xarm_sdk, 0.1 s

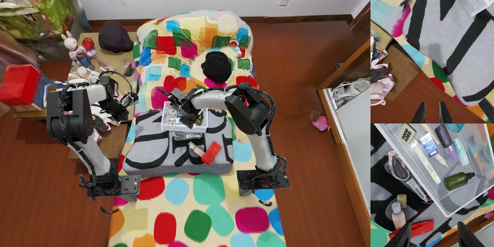R 305 -29 158, 23 -7 -97, 76 -61 23, 55. L 326 300 174, 12 -16 -98, -77 -64 1, 16. Camera -174 21 996, 48 -2 -88, -4 -100 0
right.set_servo_cartesian([304.8, -29.1, 157.8, 166.8, -4.8, 52.7])
right.set_gripper_position(498)
left.set_servo_cartesian([325.6, 299.9, 174.3, 179.3, -11.2, -50.1])
left.set_gripper_position(149)

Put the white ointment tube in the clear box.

right.set_servo_cartesian([271.8, -33.1, 155.1, 165.6, -3.6, 68.2])
right.set_gripper_position(495)
left.set_servo_cartesian([325.4, 300.0, 174.3, 179.3, -11.1, -50.1])
